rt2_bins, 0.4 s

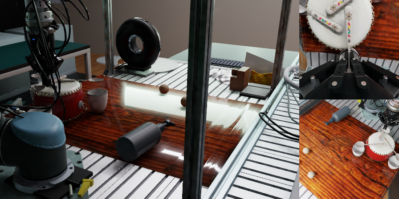R 245 214 152, 0 0 -100, 13 -99 0, 6. Camera -516 -587 507, 81 45 -37, 49 -87 0

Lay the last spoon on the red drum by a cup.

0 128 128 128 128 128 128 255
